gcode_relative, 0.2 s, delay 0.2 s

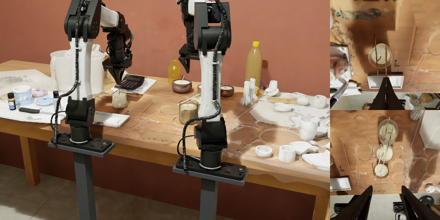R 322 -75 204, 22 -2 -97, -5 -100 1, 60. L 341 252 118, 8 0 -100, 2 -100 0, 2. Camera -957 -442 602, 86 33 -38, 36 -93 0

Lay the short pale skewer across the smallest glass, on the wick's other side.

T1 G91 G1 X0.0 Y0.0 Z0.0 A0.0 B0.0 C0.0 S59.5
T2 G91 G1 X-0.8 Y0.3 Z-6.6 A0.0 B0.0 C0.0 S0.0
